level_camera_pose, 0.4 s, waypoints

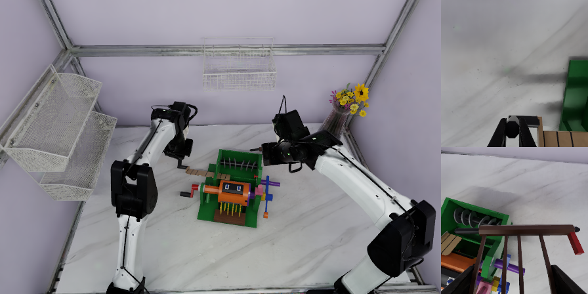R 187 650 512, -9 81 57, 99 1 14, 75. L -151 769 591, -2 98 18, 99 5 -16, 14. Camera 878, 0 77 64, 100 0 0
R547663378491581557599501514075 L462692398498598518599505484014

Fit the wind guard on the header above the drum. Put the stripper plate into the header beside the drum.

R547663378491581557599501514036 L469692397503599516599500485012
